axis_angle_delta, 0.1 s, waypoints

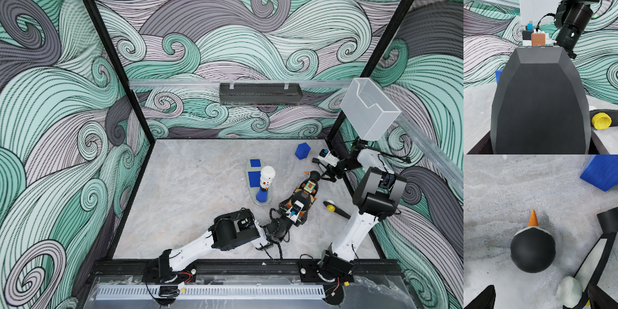R 423 -416 90, 32 34 -88, 76 -64 3, 80. L 247 -239 95, 75 -64 14, -65 -76 -1, 78. Camera -138 68 869, 66 -1 -75, 0 -100 0

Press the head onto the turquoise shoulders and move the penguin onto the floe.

right position: 0.1 1.1 -1.2; rotation: 0.98 0.05 0.17 2.5; gripper: 8.0
left position: 0.0 -0.1 0.0; rotation: 0.73 0.24 -0.64 0.5; gripper: 3.7
